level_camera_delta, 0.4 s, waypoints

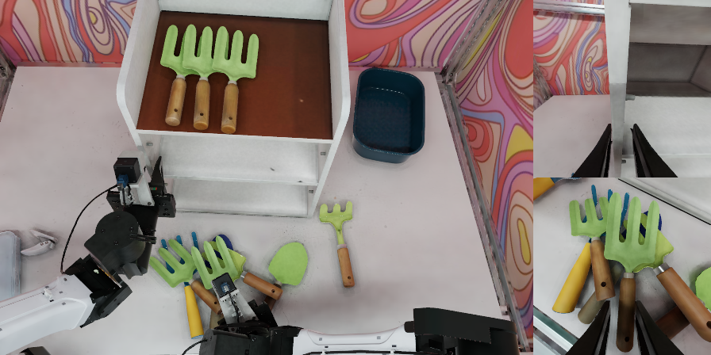R -24 835 141, -32 79 53, 86 0 51, 32. L -172 659 362, 5 6 100, 100 0 -5, 27. Camera 867, 4 89 46, 100 -5 0

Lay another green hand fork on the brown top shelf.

R509512500499499495486 L500499501500500500486
